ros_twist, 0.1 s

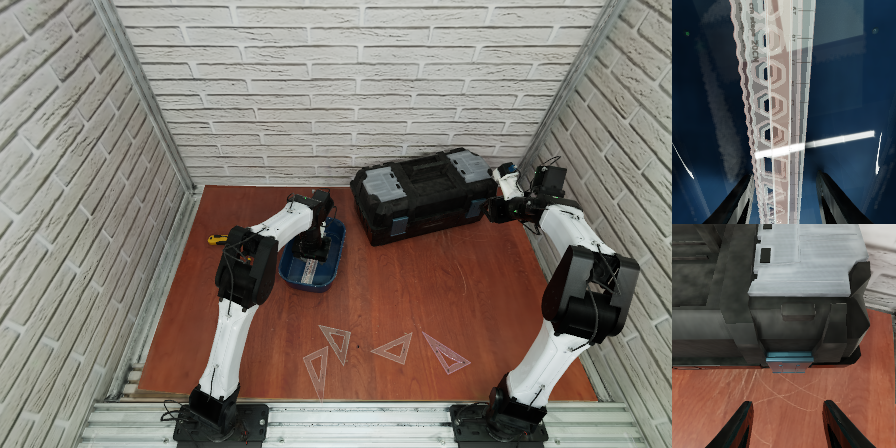R 511 -386 170, 70 21 -68, 28 -96 -1, 48. L 427 121 19, 4 -2 -100, -20 -98 1, 48. Camera -118 53 878, 62 0 -78, 0 -100 0

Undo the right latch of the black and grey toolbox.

right_twist: {linear: {x: 0.000, y: 0.000, z: 0.000}, angular: {x: 0.00, y: 0.00, z: 0.00}}
right_gripper: {position: 0.048}
left_twist: {linear: {x: -0.005, y: 0.003, z: 0.023}, angular: {x: 0.00, y: 0.00, z: 0.00}}
left_gripper: {position: 0.048}
